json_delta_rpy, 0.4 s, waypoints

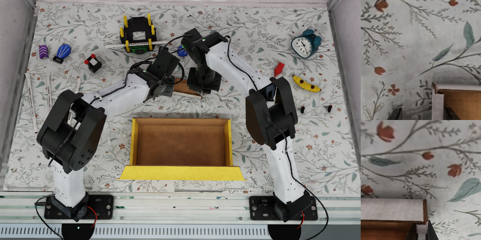R 375 -68 18, -8 0 -100, -20 -98 1, 8. L 405 73 22, 47 -5 -88, -17 -98 -4, 40. Camera -6 11 867, 31 -1 -95, 1 -100 1

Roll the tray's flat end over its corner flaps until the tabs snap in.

{"right": {"position": {"x": 5.6, "y": -1.3, "z": 3.2}, "rotation": {"roll": 0.6, "pitch": -1.2, "yaw": -0.6}, "grip": 0.01}, "left": {"position": {"x": -0.4, "y": -5.5, "z": 35.3}, "rotation": {"roll": -0.9, "pitch": -0.2, "yaw": -0.9}}}
